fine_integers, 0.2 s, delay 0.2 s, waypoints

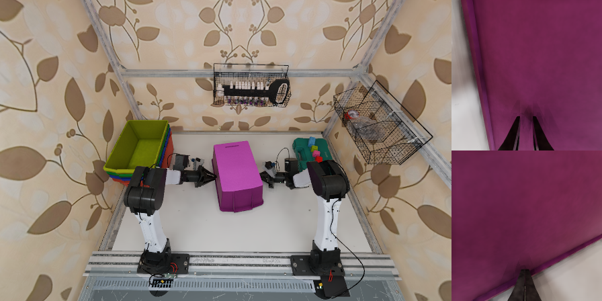R 410 -107 19, 25 92 -29, 97 -26 0, 0. L 369 121 69, 21 -89 -41, 13 -39 91, 14. Camera -146 47 888, 65 2 -76, 1 -100 -1
40962,-10678,1931,-16383,-12609,-12179,0,36931,12122,6875,19723,2686,1257,1365

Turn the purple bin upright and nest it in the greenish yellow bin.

40104,-9910,1538,-16228,-12694,-11785,0,36805,10849,7710,19702,2345,1219,8686
